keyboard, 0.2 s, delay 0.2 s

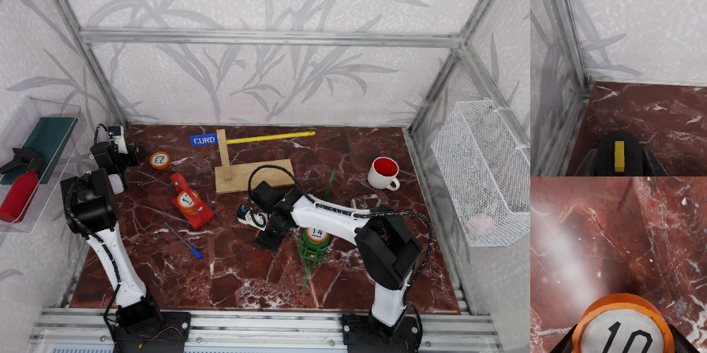R 13 886 387, -23 97 8, 41 2 91, 68. L -476 863 726, -6 33 94, 100 0 6, 35. Camera 945, 1 82 57, 100 -1 0

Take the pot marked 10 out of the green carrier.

R> a7 f6 q1 x10
